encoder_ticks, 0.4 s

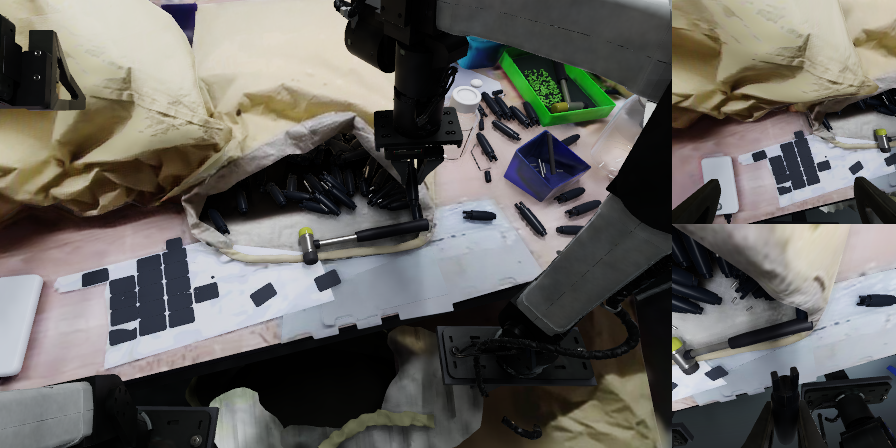R joints 37 93 82 -86 1 39, 231 -159 149, -11 -7 -99, -22 -97 9, 17. L joints 13 77 99 -83 5 10, 280 253 307, 48 -9 -87, -18 -98 0, 94. Camera -83 16 553, 53 -12 -84, -20 -98 1
2475,3105,2979,1066,2060,2488,17,2197,2919,3170,1101,2110,2164,94

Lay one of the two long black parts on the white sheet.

2595,3172,3050,1048,2014,2627,0,2197,2919,3170,1101,2110,2164,94
